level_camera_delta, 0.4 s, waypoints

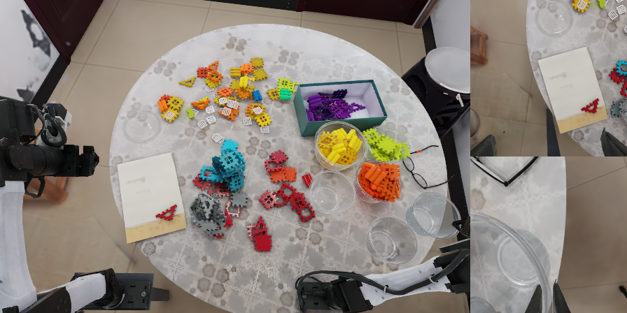R 675 847 201, -9 91 42, 85 28 -44, 8. L -354 613 292, 2 89 45, 100 -2 -1, 92. Camera 927, 2 90 44, 100 -2 0

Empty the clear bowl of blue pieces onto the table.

R499499500500500500524 L500500500500500500500
